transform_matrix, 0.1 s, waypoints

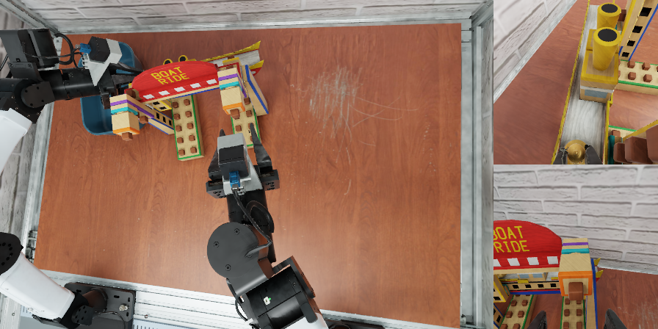R 399 -91 283, 96 24 -17, 23 -97 -7, 44. L 542 158 165, 35 -76 -55, -91 -42 0, 12. Camera 318 -181 696, 9 17 -98, 7 -98 -17
right matrix: 0.184 0.230 0.956 0.399 -0.029 -0.971 0.239 -0.091 0.983 -0.071 -0.172 0.283; gripper: 0.044
left matrix: 0.234 -0.907 0.350 0.542 -0.500 -0.421 -0.757 0.158 0.834 0.002 -0.552 0.165; gripper: 0.012

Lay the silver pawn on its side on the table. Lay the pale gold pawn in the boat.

right matrix: 0.194 0.235 0.952 0.398 -0.024 -0.969 0.244 -0.090 0.981 -0.070 -0.183 0.283
left matrix: 0.229 -0.909 0.349 0.543 -0.499 -0.418 -0.760 0.158 0.836 0.000 -0.549 0.168; gripper: 0.027
